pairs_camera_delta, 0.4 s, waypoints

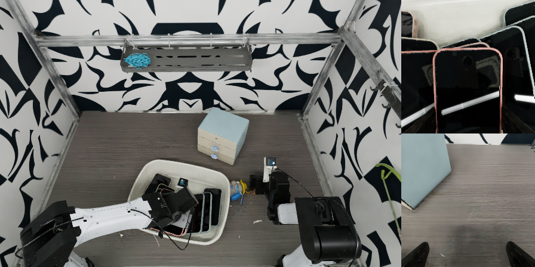R 252 166 965, -2 -34 94, 100 -2 1, 91. L -80 281 855, 10 28 95, 95 25 -18, 74. Camera 910, 0 -62 -78

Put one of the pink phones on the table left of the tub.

R: position x=+0 y=+0 z=+0 | L: position x=-36 y=-56 z=-46 rotation rx=+1.4 ry=+1.5 rz=-1.2 grip=-41
